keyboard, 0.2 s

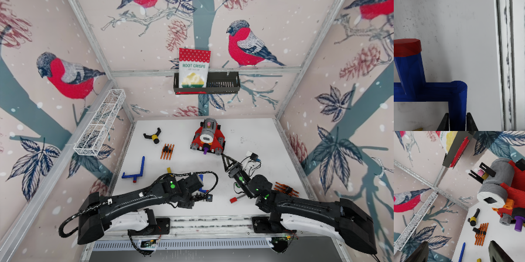R 125 636 364, -51 -8 86, 45 83 35, 60. L -41 780 229, 25 96 17, -12 20 -97, 15. Camera 897, -2 77 64, 100 2 0

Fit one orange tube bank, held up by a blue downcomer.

R> a11 f1 s36 k8 q10 j8 L> a15 r39 w21 i10 e9 l1 x15
